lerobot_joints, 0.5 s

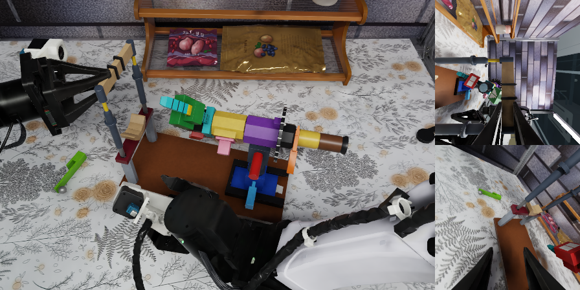R joints 68 103 42 34 26 -25, 240 85 86, 72 56 -41, 69 -47 56, 50. L joints 2 84 38 47 72 -92, 336 157 244, 35 -94 0, 1 1 100, 20. Camera -30 4 590, 59 -2 -81, -2 -100 1
{"right_j1.pos": 68.1, "right_j2.pos": 102.7, "right_j3.pos": 42.3, "right_j4.pos": 33.7, "right_j5.pos": 26.5, "right_j6.pos": -24.7, "right_grip.pos": 52, "left_j1.pos": 2.0, "left_j2.pos": 83.5, "left_j3.pos": 37.6, "left_j4.pos": 47.0, "left_j5.pos": 71.6, "left_j6.pos": -91.9, "left_grip.pos": 21}

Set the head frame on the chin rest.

{"right_j1.pos": 68.1, "right_j2.pos": 102.7, "right_j3.pos": 42.3, "right_j4.pos": 33.7, "right_j5.pos": 26.5, "right_j6.pos": -24.7, "right_grip.pos": 52, "left_j1.pos": 1.8, "left_j2.pos": 84.1, "left_j3.pos": 36.6, "left_j4.pos": 48.6, "left_j5.pos": 71.4, "left_j6.pos": -91.8, "left_grip.pos": 0}
